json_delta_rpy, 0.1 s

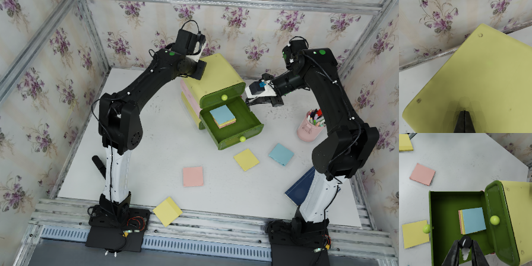R 345 -103 281, 0 71 -70, 85 36 37, 12. L 526 88 240, 68 -27 -68, -37 -93 -1, 0. Camera -196 28 875, 56 3 -83, 9 -100 2

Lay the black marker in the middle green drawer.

{"right": {"position": {"x": 5.9, "y": 4.0, "z": -14.5}, "rotation": {"roll": -1.2, "pitch": 1.8, "yaw": 0.2}, "grip": 0.09}, "left": {"grip": 0.01}}
